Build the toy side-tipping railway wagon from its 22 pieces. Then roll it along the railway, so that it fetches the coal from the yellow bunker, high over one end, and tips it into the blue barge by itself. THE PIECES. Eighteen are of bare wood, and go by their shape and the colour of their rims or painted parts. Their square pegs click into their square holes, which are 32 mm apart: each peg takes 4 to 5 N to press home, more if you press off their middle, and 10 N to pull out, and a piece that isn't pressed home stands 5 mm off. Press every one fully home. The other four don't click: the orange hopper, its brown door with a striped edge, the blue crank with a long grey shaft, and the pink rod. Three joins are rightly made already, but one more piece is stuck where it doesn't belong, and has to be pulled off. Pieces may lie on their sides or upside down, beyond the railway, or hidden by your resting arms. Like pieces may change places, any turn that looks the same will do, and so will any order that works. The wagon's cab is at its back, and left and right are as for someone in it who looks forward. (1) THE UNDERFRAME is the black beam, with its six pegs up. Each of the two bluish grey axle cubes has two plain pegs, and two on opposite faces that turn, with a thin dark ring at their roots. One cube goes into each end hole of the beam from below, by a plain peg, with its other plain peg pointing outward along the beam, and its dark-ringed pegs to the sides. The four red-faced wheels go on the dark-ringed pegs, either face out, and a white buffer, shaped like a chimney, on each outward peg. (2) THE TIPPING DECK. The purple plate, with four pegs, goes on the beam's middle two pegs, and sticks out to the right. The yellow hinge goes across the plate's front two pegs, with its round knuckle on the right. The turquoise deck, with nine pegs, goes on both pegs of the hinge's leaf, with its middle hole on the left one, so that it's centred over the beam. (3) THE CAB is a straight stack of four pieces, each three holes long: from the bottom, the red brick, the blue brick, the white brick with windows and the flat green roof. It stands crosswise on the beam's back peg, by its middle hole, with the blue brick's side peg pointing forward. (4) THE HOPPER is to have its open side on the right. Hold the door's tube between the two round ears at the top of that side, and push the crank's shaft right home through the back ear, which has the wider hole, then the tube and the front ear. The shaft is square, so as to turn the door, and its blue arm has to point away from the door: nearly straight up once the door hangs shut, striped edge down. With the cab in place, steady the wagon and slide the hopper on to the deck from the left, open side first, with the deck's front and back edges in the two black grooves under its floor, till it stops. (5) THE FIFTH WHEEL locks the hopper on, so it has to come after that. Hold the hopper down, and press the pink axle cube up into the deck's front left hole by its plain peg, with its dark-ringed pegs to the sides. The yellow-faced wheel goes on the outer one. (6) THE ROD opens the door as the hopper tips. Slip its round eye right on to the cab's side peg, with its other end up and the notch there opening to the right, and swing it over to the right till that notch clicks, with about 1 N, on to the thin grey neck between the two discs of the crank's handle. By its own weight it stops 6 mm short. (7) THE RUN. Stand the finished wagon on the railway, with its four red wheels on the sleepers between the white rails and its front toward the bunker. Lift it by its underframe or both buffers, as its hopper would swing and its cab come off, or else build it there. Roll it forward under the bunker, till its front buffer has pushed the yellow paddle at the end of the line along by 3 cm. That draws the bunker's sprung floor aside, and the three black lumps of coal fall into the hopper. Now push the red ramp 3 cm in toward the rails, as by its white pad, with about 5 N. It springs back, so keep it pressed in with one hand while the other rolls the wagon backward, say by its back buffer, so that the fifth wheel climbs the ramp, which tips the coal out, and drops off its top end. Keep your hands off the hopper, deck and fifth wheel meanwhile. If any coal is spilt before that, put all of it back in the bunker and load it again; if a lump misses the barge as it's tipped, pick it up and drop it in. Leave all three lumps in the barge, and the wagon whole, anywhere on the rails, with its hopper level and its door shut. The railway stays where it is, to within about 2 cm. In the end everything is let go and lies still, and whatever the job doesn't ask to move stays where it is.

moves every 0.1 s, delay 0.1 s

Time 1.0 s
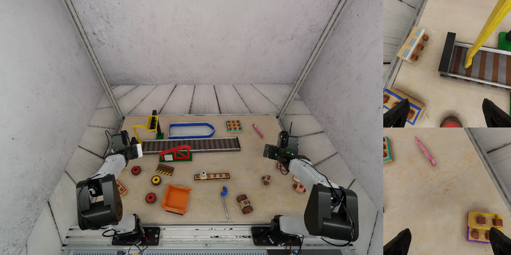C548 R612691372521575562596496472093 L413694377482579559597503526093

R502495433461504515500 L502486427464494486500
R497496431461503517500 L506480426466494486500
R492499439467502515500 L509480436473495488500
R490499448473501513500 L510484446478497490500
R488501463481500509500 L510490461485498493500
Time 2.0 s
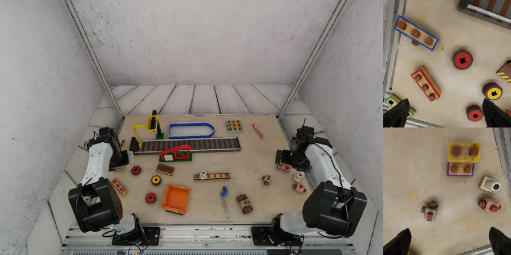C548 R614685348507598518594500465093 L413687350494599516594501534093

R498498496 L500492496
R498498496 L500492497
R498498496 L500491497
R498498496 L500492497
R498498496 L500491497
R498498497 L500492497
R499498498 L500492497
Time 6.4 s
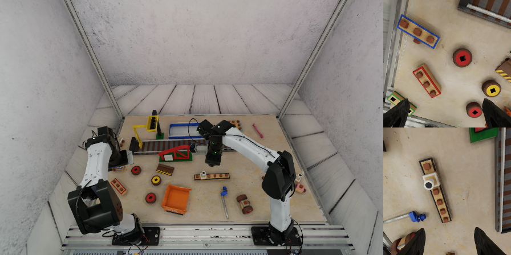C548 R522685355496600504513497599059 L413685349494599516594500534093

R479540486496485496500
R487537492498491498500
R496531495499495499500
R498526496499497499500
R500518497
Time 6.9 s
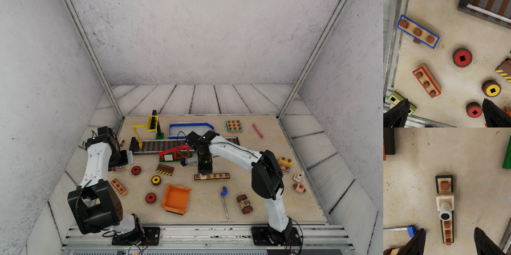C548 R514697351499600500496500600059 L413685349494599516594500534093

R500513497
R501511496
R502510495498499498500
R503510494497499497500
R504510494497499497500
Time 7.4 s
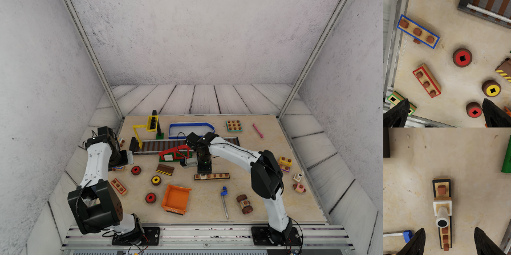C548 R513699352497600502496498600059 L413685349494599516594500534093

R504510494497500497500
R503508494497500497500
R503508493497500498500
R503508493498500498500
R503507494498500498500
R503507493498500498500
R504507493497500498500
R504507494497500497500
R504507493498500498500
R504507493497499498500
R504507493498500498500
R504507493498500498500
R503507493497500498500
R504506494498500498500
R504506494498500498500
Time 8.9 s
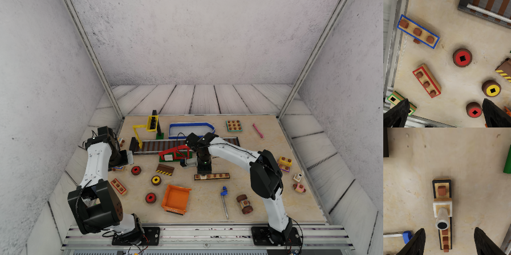C548 R513700352498600501495499600059 L413685349494599516594500534093

R503506493498500498500
R503506493498500498500
R503506493498500498500
R504506494498500498500
R504515493497500498500
R503522493497499498500
R502524493498499498500
R501523495
R499521496
R499519496
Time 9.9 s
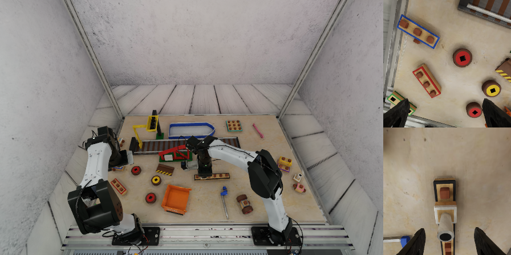C548 R514705351499600500495500600059 L413685349494599516594500534093

R499518495
R500515494
R500515494
R501516494498499498500
R501517494498499498500
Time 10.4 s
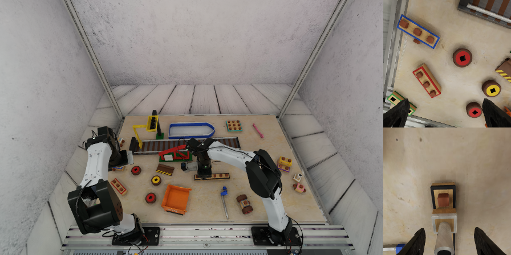C548 R514709351498600501495499600059 L413685349494599516594500534093

R501515493498499498500
R501511493498499498500
R501508494498499498500
R501508494498499498500
R501508494498499498500
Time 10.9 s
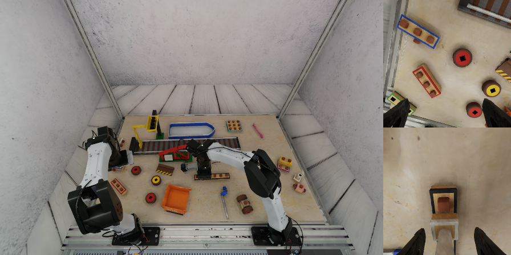C548 R514711351499600500495499600059 L413685349494599516594500534093

R501507494
R501506494
R501507494
R502506495
R502505496
R502504497
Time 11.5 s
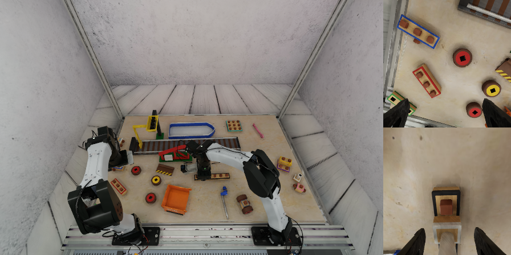C548 R514712350499600500494500600059 L413685349494599516594500534093

R502504497
R502504497
R502504497
R502503497
R501502498
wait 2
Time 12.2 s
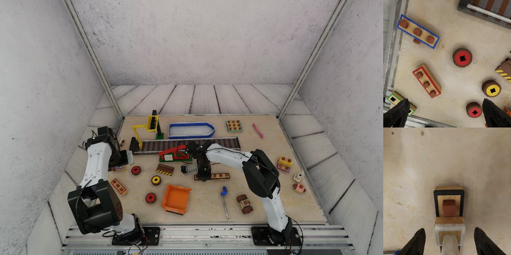C548 R514713350500600499494501600059 L413685349494599516594500534093

hold
R500500500500500500460
R500500500500500500460
R500500500500500500460
R500500500500500500471
R500500500500500500471
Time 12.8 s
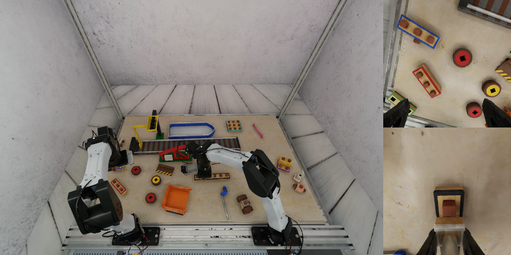C548 R514713350501600499494501600030 L413685349494599516594500534093

R500500500500500500471
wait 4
R500496500 L500500500500500500460
R500493500 L500500500500500500460
R500484500 L500500500500500500478
R500475499
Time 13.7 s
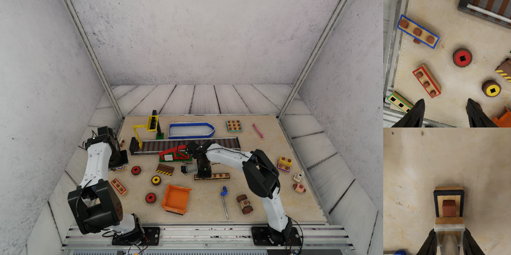C548 R514713350501600499494501600030 L413685349494599516594500534054

R499459500501504504490 L504494503504498500500
R498446501503507508490 L508488506509497499500
R501429500506514515490 L518472512519495498500
R502412501509521522490 L527457517529493496500
R499414504509528528490 L540451526536492490500
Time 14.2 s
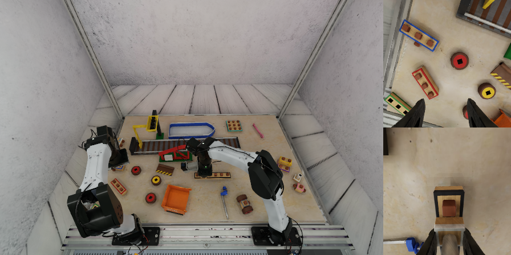C548 R514702349496600500499500600030 L414681351494597524593497537053

R499428507506533530490 L548454533538492484500
R492456514499537531490 L554467545536493476500
R484475521496538532490 L559476553535494470500
R478481527493539535490 L565478555533497464500
R475477530493539537490 L570473553532499461500
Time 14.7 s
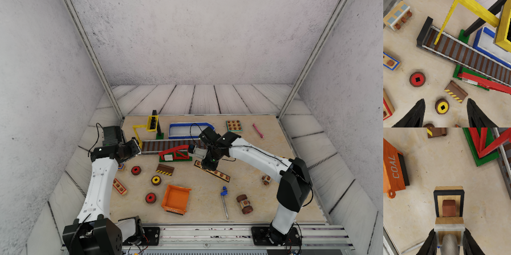C548 R515686350468594509538504592030 L433668363508578561586463536053

R474467533494538541490 L574462543531503458500
R475459534494537543490 L577455534530507456500
R478453533492535545490 L578452518526511455500
R480449532491533546490 L579448506523515454500
R484445529489530547490 L577448490519519455500
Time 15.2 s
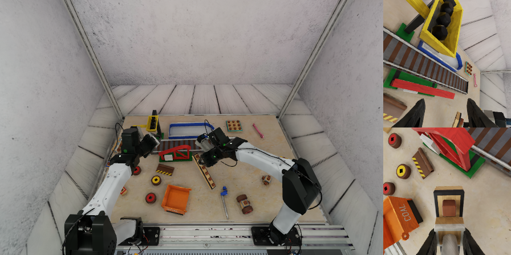C548 R511687357442580517569536563030 L461664376543548577557420518053

R487442527488528547490 L575449478516522455500
R492437523487524549490 L569463466510525459500
R496433520486522550490 L564475457506527461500
R502430512485517550490 L554490455501525468500
R506426507484514550490 L548502456498524473500
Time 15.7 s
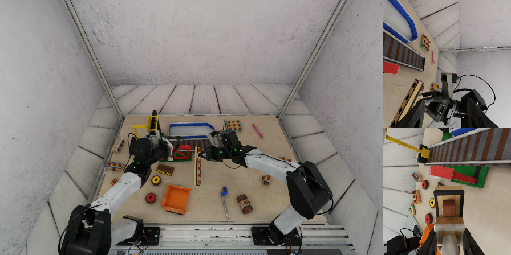C548 R510683363420554526559577522030 L487658367576514564515401505053

R510425500485509548490 L540499468499518480500
R512426494486505545490 L534493478502513484500
R510432492492501537490 L525485489505508489500
R508439492497499529490 L518483494506504492500
R504446495503498521490 L510485496506502494500
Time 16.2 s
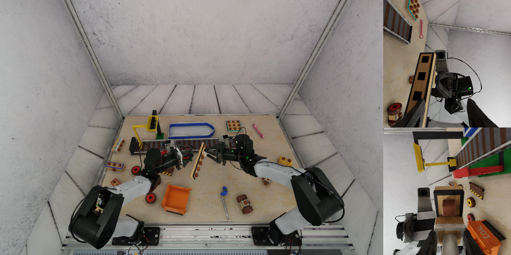C548 R515673361407523529521597489031 L502663359588503548497401512053

R503454498506499514490 L506485497506501496500
R503460499508500510490 L503486498506500496500
R503465500509500508490 L503486498505500497500
R504467501510501507490 L503487497505500497500
R504469501510501506490 L503488497505500497500
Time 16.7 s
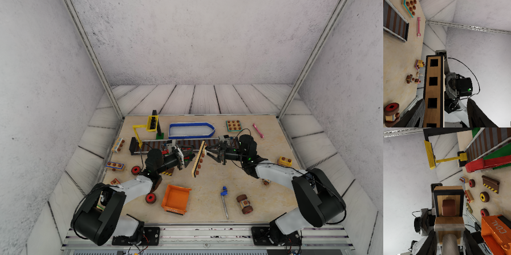C548 R515668360405515527511598485031 L503662358588501547495401511053

R504470502510501506490 L503488497505500497500
R504470502510501506490 L503488497505500497500
R504470502510501506490 L503488497505501497500
R504471502510501505490 L503488497505501497500
R504471501510501505490 L503489497505501497500
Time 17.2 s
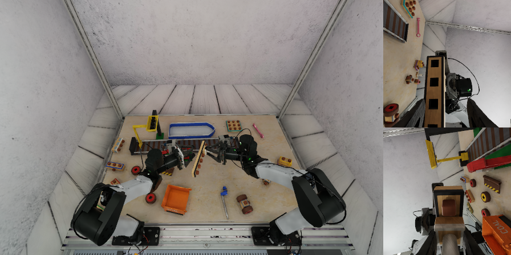C548 R515667360405514527511598485031 L503662359588501547495401511053

R504472502509501505490 L503489497505501498500
R504472502509501505490 L503489496504501498500
R504472502509501505490 L503489496504501498500
R504472502509501505490 L503489496504501498500
R504472502509501505490 L503489496504501498500
R503474501509501505490 L503489496504501498500
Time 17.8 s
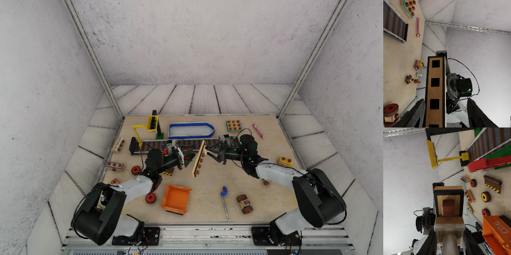C548 R515666360405513527510599486031 L503662359588501547495401510053

R501479501507501504490 L502489497504501498500
R500488501504500502490 L501489498504500498500
R500495501 L500490499504500498500
R500496501 L500491499503500498500
R500496502 L500492499503500498500
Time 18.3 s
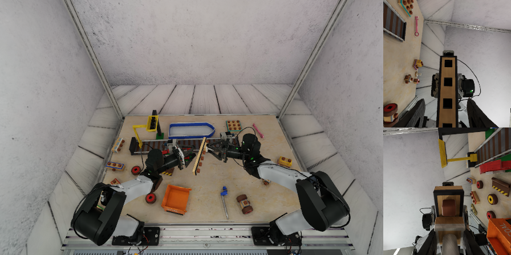C548 R516661360404509528507599492031 L504661358588499547494401509053

R500496502 L500493499503500498500
R500496502 L500493499503500499500
R500496502 L500494499
R500496502 L500495499
R500496502 L500495499
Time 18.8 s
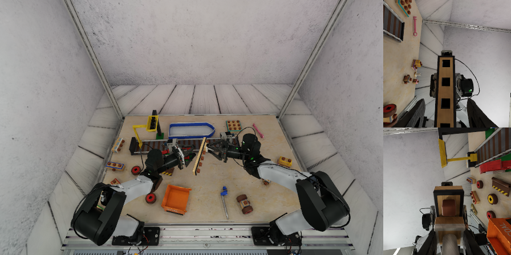C548 R516661360404509528507599492031 L504660358588498547494401508053

R500496502 L500495499
R499496502 L500496499
R499497502 L500497499
R499498501 L500498500
hold
L500498500
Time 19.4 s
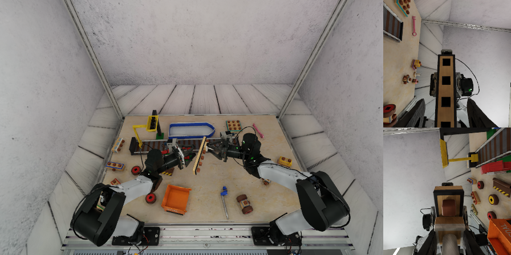C548 R516660360404508528506600493031 L504660358589498546493401508053

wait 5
L507499503
L512499505500499500500
L515500507
L510506508
L507509509497498501500
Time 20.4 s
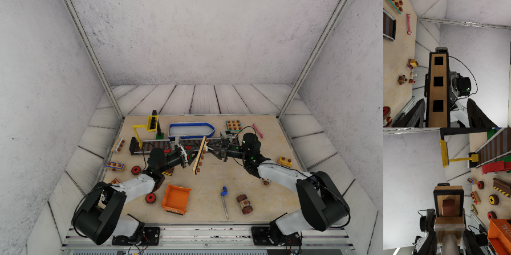C548 R516660360404508528506600493031 L507657358589495546492400505053

L507509508497498501500
L509508507
L509508507
L508508507498498501500
L508508508498498501500
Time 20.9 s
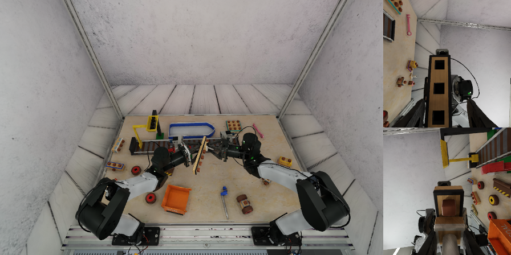C548 R516660360404508528506600493031 L511657360588496547492400506053

L505509506498499501500
L503509505
L500509504498499502500
L500509504498499502500
L500509504498499502500
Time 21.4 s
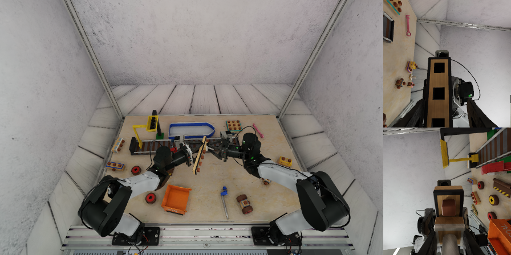C548 R516660360404508528506600493031 L512657361588496547492400506053

L500509503497499502500
L500509503497499502500
L500509503497499502500
L501509503497500502500
L501510503497500502500
L501510502497500502500
L501511502497500502500
L500511502497500502500
L500511502497500502500
L501511502497500502500
L501511502497500502500
L501511502497500502500
L501511502497500502500
L501511502497500502500
L500510502497500502500
L500508501
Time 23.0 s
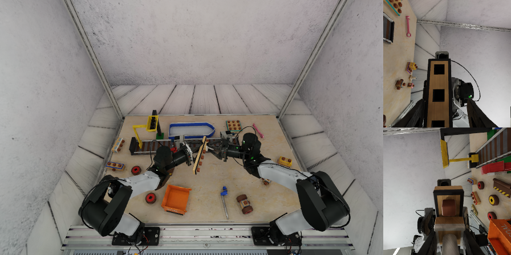C548 R516660360404508528506600493031 L512657361588496548492400506053

L500506501
L500505501
L500504501
L500504500
L500504500
L499504501
L500504501
L500504500
L500504500
L499504501
L500504501
L500504500
L500504500
L499504500
L500504501
L500504500
L499504500
L500504500
L500503500
L500504500
L499504500
L499503500
L500503500
L500504500
L500504500
L499504500
L499503500
L500504500
L500503500
L500504500
L500504500
L499503501
L499503500
L500504500
L500503500
L500504500
L500504500
L500504500
L500504500
L499504501
L500504500
L500504500
L499503500
L499503500
L500503500
L499503500
L499503500
L499503500
L499503500
L500503500
L499503500
L499503500
L499503500
L499503500
L499503500
L500503500
L500503500
L500502500
L499502500
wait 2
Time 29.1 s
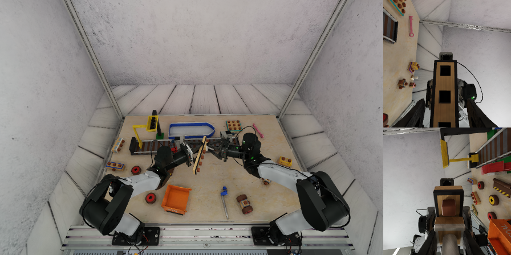C548 R516660360404508528506600493031 L512659361588498548493401507053

hold
L499502500500500500460
L500502500500500500460
L500501500500500500465
L500501500500500500470
L500501500500500500470
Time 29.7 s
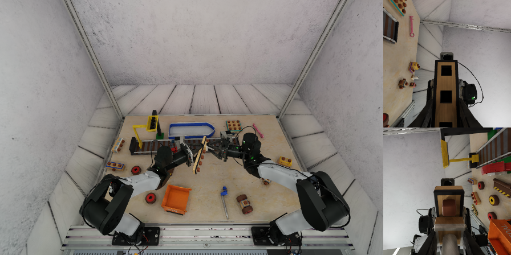C548 R516660360404508528506600493031 L512659361588498548494400508031

L500501500500500500470
R502500501 L495502506499496500490
R503499502500501500490 L491503511499493501490
R505499503 L486504516499490501490
R506499503500502500490 L482506520498487501490
R509499504 L476507525498484501490
R511499505500503500490 L471508530498481501490
R512497505501503500490 L468509532497479501490
R513496505501504500490 L464509535496477501490
R514497504501503500490 L463510536497477501490
R514498503500503500490 L461511536497476502490
R515499504500503500490 L460511537497476502490
R516500505499504500490 L459511538497475502490
R517499506500505500490 L458511539496475502490
R508497499 L474508521497484501490
R503497491500499500490 L496503500499498500490
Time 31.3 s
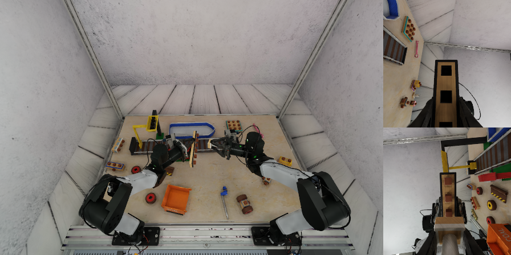C548 R520660364406508533506600493031 L502661372577501564494400508031

R502498488500497500490 L506499488501507499490
R501498486500496500490 L512497480501513498490
R500500486500495500490 L517495474502517498490
R499502488499496500490 L513494479502513498490
R500502490499497500490 L509494484502509498490
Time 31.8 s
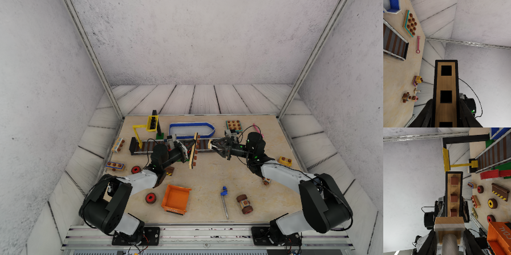C548 R520659362405507532506600494031 L504662369581502559495401509031

R501501491 L505494489502505498490
R501500492 L503494492502504498490
R501500492 L502494493502503498490
R500500492 L502494493502502498490
R500500492 L501494494502502497490
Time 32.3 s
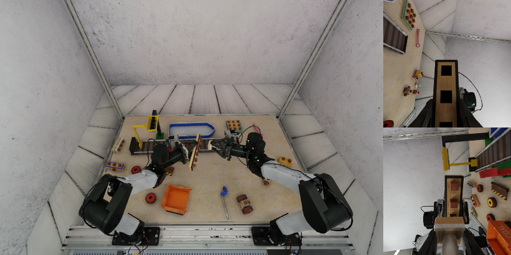C548 R520659362405508531506600493031 L506662367584502554496401510031

R501500493 L501494494502502497490
R501500493 L501494494502502498490
R501500492 L501495495502501498490
R501500492 L501495495
R501500493 L501495495
R500499493 L501495495
R500499493 L501495495
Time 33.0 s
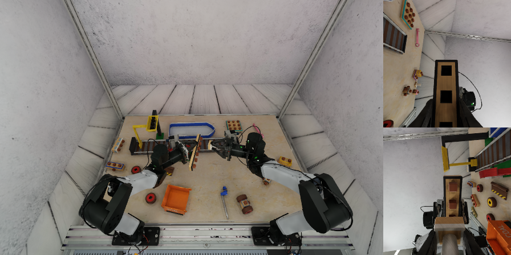C548 R520660362405508531506600493031 L506662367584501554495401509031

R501499493 L500495496
R501499493 L499494497
R500499493 L499494498
R501499493 L499495499
R501499493 L499495499
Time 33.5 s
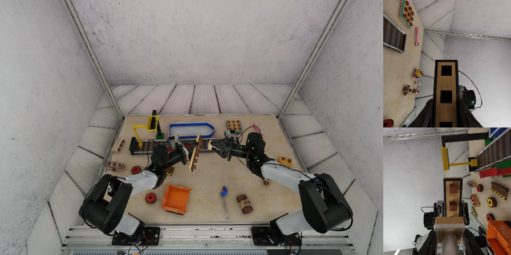C548 R520660362405508531506600493031 L506662366584500554495400508031

R501499493 L499495499
R500499493 L499495499
R500499493 L499495499
R500499494 L499496499
R500500494 L499496499
R500500494 L500498499
R500500494
R500500494
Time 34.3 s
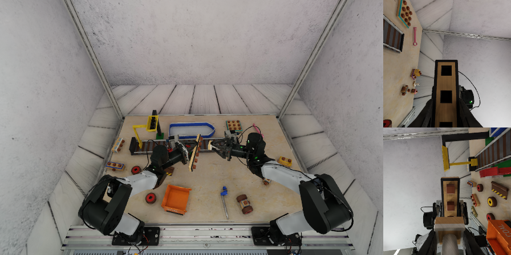C548 R520659361405507531506600493031 L506660366584499554494400508031

R500500495
R500500496
R500501497
R500501498
R500501498
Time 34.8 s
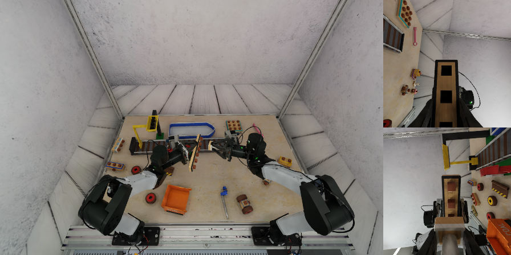C548 R521659361405507530506600494031 L506660365584499554494400508031

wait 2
R503501498
R506501497
R515505503499503497490
R522508510498507495490
R535520525496515488490
R542531535493520482490
